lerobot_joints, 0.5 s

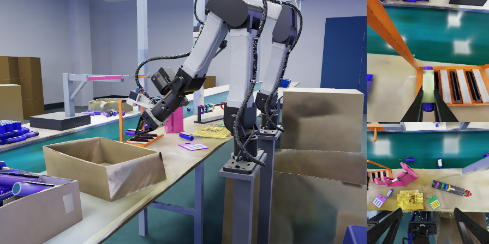R joints -13 77 97 -84 -6 -12, 272 -264 303, 45 1 -89, 1 -100 -1, 93. L joints -17 89 32 12 -17 -16, 362 163 44, 73 8 -68, 11 -99 0, 18. Camera -165 1025 258, 39 -90 -18, -92 -39 0
{"right_j1.pos": -12.9, "right_j2.pos": 76.6, "right_j3.pos": 97.3, "right_j4.pos": -84.4, "right_j5.pos": -6.4, "right_j6.pos": -11.7, "right_grip.pos": 100, "left_j1.pos": -16.7, "left_j2.pos": 88.8, "left_j3.pos": 31.7, "left_j4.pos": 11.6, "left_j5.pos": -16.8, "left_j6.pos": -16.1, "left_grip.pos": 19}

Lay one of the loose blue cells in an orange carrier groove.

{"right_j1.pos": -12.9, "right_j2.pos": 76.6, "right_j3.pos": 97.3, "right_j4.pos": -84.4, "right_j5.pos": -6.4, "right_j6.pos": -11.7, "right_grip.pos": 100, "left_j1.pos": -16.5, "left_j2.pos": 92.8, "left_j3.pos": 30.9, "left_j4.pos": 15.6, "left_j5.pos": -17.0, "left_j6.pos": -16.3, "left_grip.pos": 6}
